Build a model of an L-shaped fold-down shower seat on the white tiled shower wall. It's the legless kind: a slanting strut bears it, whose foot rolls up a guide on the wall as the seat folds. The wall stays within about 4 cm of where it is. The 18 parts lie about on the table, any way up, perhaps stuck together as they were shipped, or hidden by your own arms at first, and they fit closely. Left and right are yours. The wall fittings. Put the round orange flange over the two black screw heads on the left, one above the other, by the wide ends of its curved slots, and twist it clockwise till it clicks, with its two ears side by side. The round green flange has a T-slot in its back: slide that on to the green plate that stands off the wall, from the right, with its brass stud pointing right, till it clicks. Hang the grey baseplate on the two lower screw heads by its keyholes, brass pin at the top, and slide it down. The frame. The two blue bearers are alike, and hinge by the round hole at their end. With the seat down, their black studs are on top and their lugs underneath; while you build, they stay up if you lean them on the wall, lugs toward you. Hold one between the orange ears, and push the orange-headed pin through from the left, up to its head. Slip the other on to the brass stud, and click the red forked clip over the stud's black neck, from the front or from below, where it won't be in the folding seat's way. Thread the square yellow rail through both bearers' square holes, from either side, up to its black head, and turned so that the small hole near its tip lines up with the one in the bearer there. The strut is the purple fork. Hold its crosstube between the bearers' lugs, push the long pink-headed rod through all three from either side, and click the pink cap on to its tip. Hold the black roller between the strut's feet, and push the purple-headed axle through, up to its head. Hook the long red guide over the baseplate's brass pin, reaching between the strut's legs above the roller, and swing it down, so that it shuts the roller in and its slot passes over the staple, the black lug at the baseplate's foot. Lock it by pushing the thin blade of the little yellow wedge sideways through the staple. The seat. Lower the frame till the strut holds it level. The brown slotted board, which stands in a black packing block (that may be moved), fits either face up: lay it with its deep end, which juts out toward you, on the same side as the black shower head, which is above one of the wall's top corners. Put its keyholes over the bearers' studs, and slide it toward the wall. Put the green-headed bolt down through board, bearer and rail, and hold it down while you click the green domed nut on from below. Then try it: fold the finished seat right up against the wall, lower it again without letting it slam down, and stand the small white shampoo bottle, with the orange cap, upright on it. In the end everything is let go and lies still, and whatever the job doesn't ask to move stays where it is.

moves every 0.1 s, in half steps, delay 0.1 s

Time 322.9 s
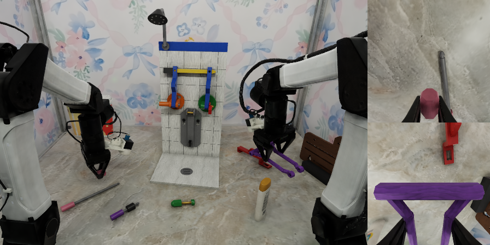C523 R568591405516598513588480542058 L436609396499600501551501414020

R487444510518514486490 L530502503498528499490
R488442506520514485490 L533502503498530499490
R475424509525512484490 L540502504498536499490
R481438511523510487490 L530500503498526499490
R487438507526512490490 L530500503498528499490
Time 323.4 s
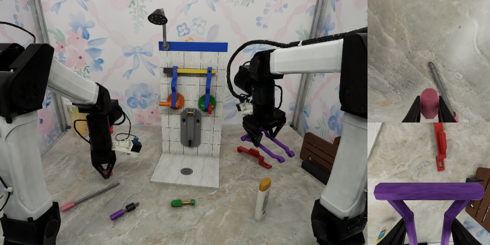C523 R561579407523594524588470537059 L441609397499600501535501406020

R486436504526514490490 L533500503498530499490
R475422506531514489490 L542502502498536499490
R483436509528512494490 L533502500498528499490
R483438509531512493490 L532502498498528499490
R481438508532514495490 L536502500498532499490
